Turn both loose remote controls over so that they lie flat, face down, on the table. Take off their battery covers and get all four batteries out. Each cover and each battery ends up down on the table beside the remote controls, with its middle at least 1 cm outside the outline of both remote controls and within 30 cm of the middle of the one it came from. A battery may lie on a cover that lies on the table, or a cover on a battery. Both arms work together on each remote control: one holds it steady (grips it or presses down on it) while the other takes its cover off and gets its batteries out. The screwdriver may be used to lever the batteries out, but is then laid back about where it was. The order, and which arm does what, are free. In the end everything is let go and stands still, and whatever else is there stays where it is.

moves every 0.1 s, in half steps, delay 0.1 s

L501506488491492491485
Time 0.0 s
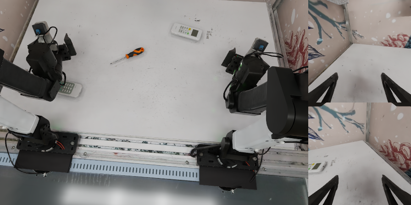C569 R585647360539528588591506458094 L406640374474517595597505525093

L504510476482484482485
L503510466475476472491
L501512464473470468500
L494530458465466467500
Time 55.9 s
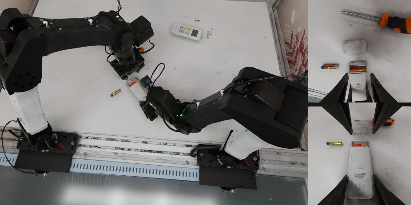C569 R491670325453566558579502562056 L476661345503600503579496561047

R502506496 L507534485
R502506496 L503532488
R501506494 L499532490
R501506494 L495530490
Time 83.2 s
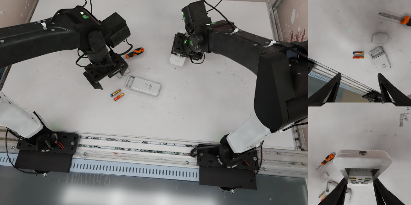C569 R524651365480587545596527490054 L463647332506600497577497564079

R478450502539458490490 L565484506467504471500
R482454502535466493490 L555484503474504476500
R478450500537464492490 L561482508471504473500
R476450498539458490490 L565478508467504469500
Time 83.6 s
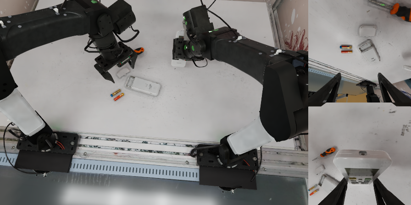C569 R523650363478585549598520508054 L472646336518597487576495565079

R475450492541452488490 L576470521464502461500
R473448491543448488490 L579470527462500457500
R471448491543448488490 L575466523461500454500
R471448489543446488490 L575462525461502452500
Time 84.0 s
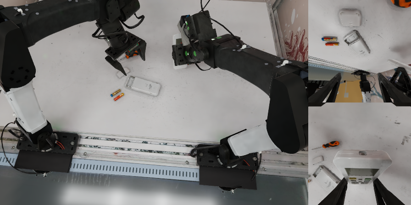C569 R522648359475582552595510530054 L482643343535590474574491567079

R469448489543446488490 L571460527463502449500
R471448487543444488490 L567458532465500449500
R471452495538458494490 L546468514472502463500
R472452497536460495490 L539468512474502464500
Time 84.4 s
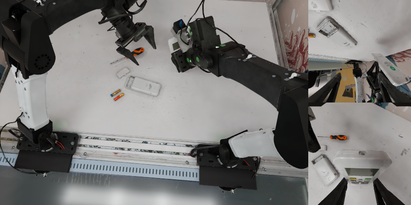C569 R520646355469579554585498552054 L492640351553576463570485570079

R472454497534462497490 L535466513474502464500
R473456495532464497490 L536466521476500464500
R476458498528472501490 L525476512481500472500
R476458500528474501490 L521478506482500476500
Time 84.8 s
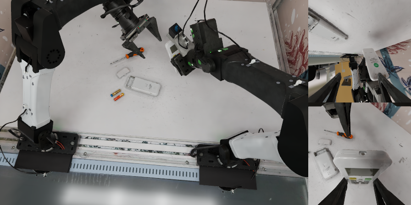C569 R519645352465577554576489564054 L497637355564565458567481572079

R478460500526476503490 L520476504484500477500
R478460500526478503490 L521478510484500477500
R478460500524480504490 L517482510486500479500
R478460502525482506490 L515484509486500479500
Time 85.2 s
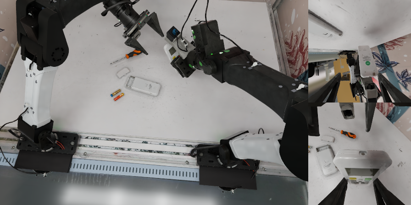C569 R518644351463576554570484570054 L499635358569557456564478573079

R478462502523482506490 L515484507486500481500
R478462500523482506490 L517482506486500481500
R478462502523482506490 L517484504486500483500
R480462504521486508490 L512488501489500485500
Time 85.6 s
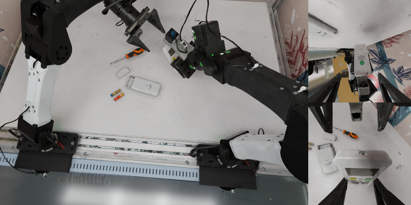C569 R518644350462575554565481573054 L501634360573552455563477574079

R480464504519490508490 L508490495491502489500
R482464506517492510490 L506492495491502491500
R482466506517492510490 L506492495491502493500
R482466506517492510490 L506494495491500493500
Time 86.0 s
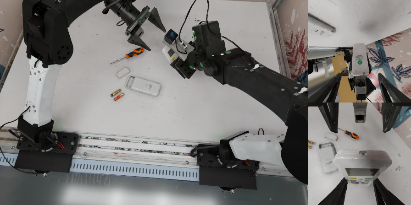C569 R517643350461575554563480575054 L502633360574549454562476575079

R485468508515494509490 L504496496493500495500
R487474509513496507490 L502496496496500496500
R491484507509498505490
R496494504
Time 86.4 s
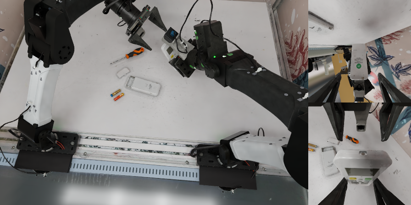C569 R516640350456570557562477575054 L502632360575546453562476575079

L500504498
L500504498
L500504500
hold
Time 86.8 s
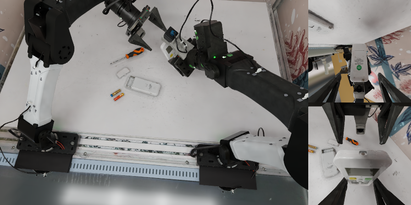C569 R515639351455568558562477575054 L502632360575546452562477575079

hold
L509502491
L518502482498500500500
L528498475
L532484473502500498500
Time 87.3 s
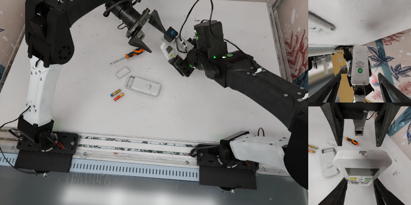C569 R515639351455568558562477575054 L502635359575546452561480576079

L530468477506502495500
L528458479507502493500
L523452486509500491500
L523452486509500491500
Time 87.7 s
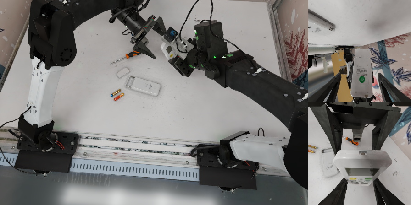C569 R515639351455568558562477575054 L506638356574545450562483576079

L517454486509500493500
L521456484507500493500
L520458482507500493500
L520460482507500493500
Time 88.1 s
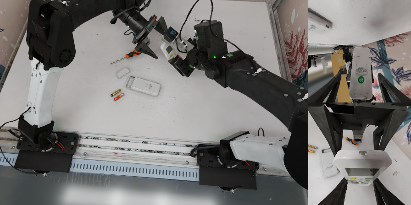C569 R515639351455568558562477575054 L508637355574545450562483577079

L519458484509500493500
L515458490509500493500
L511458493509500493500
L510458495509502493500
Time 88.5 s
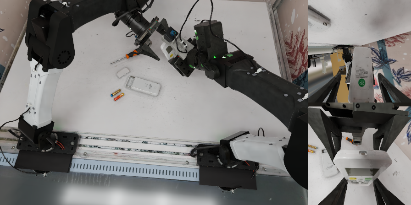C569 R515639351455568558562477575054 L509637353574545450562483577079

L507458493509502493500
L507458493509502493500
L507460493509502493500
L506468497508500495500
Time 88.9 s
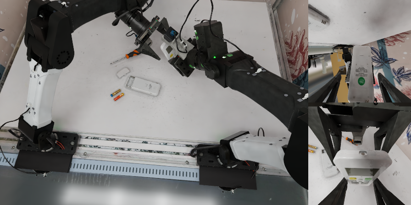C569 R515639351455568558562477575054 L509635353575545451562481577079

L504482502
L502498504
L500506504
L500508504
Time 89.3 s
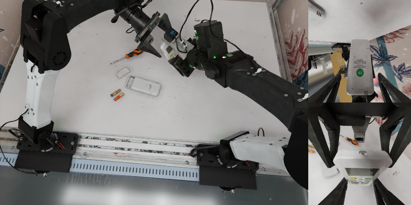C569 R515639351455568558562477575054 L510631352575545452561479576079

L500508502
L500508502
L500508502
L500508500
L498508500
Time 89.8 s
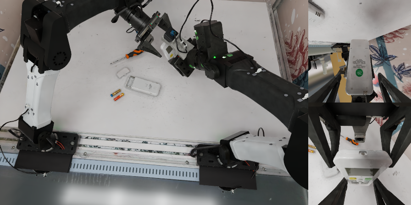C569 R515639351455568558562477575054 L510631352576545452561478576079

L498508500
L498508500
L498506500498500502460
L498506500498500502460
L498506500498500502478
L500506500498500500486
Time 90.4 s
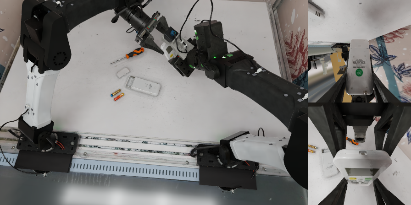C569 R515639351456568558562477575054 L510631352576545452561478576054

L500506500498500500486
L500506500498500500486
R500500500500500500521 L500506498
R500500500500500500521 L500506498
R500500500500500500516 L500506498
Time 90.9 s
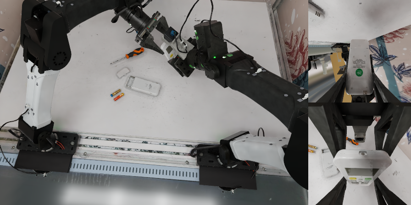C569 R515639351456568558562477575066 L510631352576545452561478576054

L500504500
hold
hold
R513486485
R527472467
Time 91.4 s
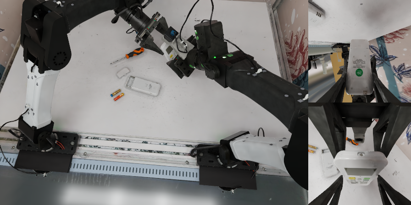C569 R515639351455568558562477575074 L510632352575545452561479576054

R536462456496502500500
R540466454492504501500
R535490468482514502500 L502506500516508500490
R533504485476522502500 L504512498530514501490
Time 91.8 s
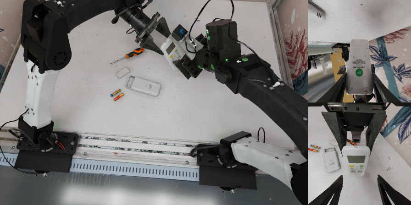C569 R521631346457566561564475572074 L510632352575545452561479576054

R533506505473534507500 L506518499544520500490
R536500523473544509500 L508516499552524499490
R539500532473548511500 L510514501556526499490
R539504532473552511500 L508516503558528500490
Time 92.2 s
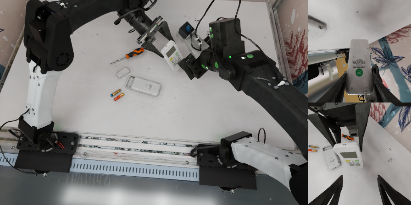C569 R526633346464572559575485565074 L511635352571553453568468566054

R541504530473552511500 L507518505560528500490
R539504530473552511500 L505520508560528500490
R541504530473554511500 L505518510562526500490
R541506530473554511500 L505516512564526498490
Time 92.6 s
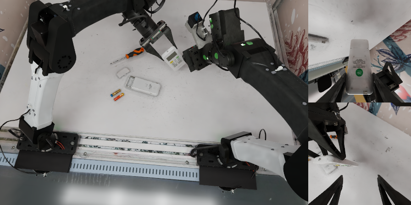C569 R531634351475578557589495546074 L512639351564564458576456548054

R539508526473554511500 L505512510564528498490
R537508525473554509500 L507496511568528493490
R534510523471554509500 L510480515571528491490
R534512521471554509500 L510474517573528489490
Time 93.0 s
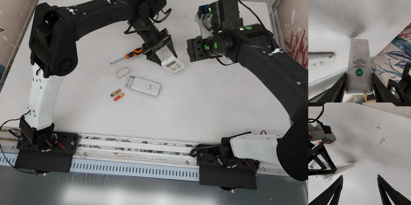C569 R537635356486585551598504520074 L513648350556575465583450525054

R534514519471554509500 L514470521573528489490
R534516515471554509500 L514472525573528489490
R529518513471554509500 L517476527573528489490
R529520511471554509500 L515476527573528489490
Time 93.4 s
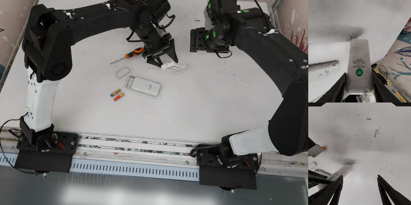C569 R541637360492590544600510498074 L514649349553581476584446503054

R527522509471554509500 L517474529575528489490
R527524507471554509500 L519476530575528489490
R523524506469554507500 L519476534575526489490
R522526504469554507500 L521476534575526489490
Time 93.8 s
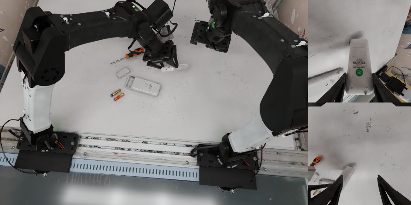C569 R544640363497594534595513472074 L515652348551585489582447477054

R520528500469554507500 L522476536575526491490
R520530496467556507500 L522476536575526491490
R520530494467556507500 L522474538573524489490
R518530496467554507500 L522472538573524489490
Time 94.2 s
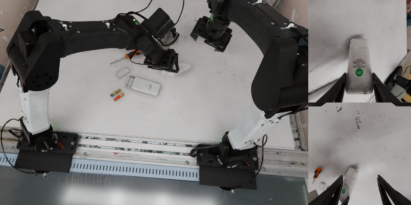C569 R546643366500597523585512448074 L516655348551586503576456453054

R515530492467554507500 L524470538573524489490
R513530491465552507500 L526468538575524489490
R507532485467548507500 L526466536575524489490
R502536480467544507500 L526462536575524487490
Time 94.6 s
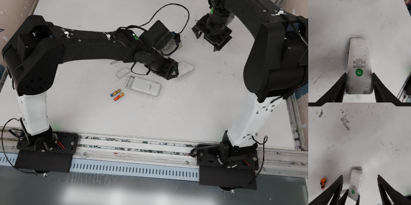C569 R549647369501599512569508428074 L517658347553583516568470433054

R493540473471536507500 L528462536571522487490
R487542471475530506500 L528462536569522485490
R479546466478522504500 L528470536561516486490
R472552464482516502500 L527478534553512485490
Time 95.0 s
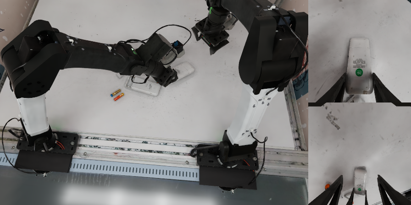C569 R548651368498600504555504417074 L518662347556578528558487420054

R468562457482510500500 L527492532541508486490
R464562459486506499500 L527502532533504485490
R471550467488504499500 L525504530525500488490
R477542472490504499500 L516504525521498490490
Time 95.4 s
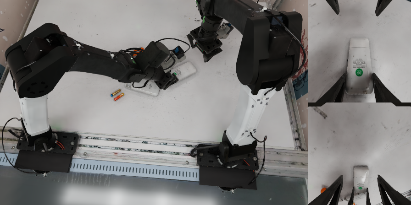C569 R544658364498600500552501415074 L519665348561572533553495415054

R482534478492504499500 L510502521518496494490
R483532473490504499500 L506504518514496497490
R485530473490502499500 L504504516512496499490
R487528473490502499500 L501508514512496499490
